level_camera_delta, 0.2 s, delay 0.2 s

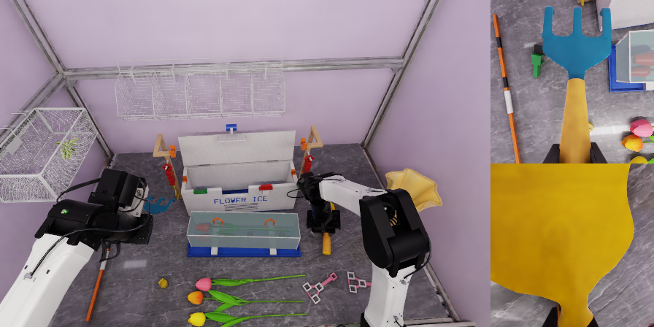R 267 785 388, 31 95 -11, 92 -32 -21, 19. L -267 579 297, -5 91 40, 99 8 -6, 23. Camera 809, -1 74 67, 100 1 0

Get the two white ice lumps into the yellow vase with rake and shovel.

R503500494497499497481 L466541544513469504477
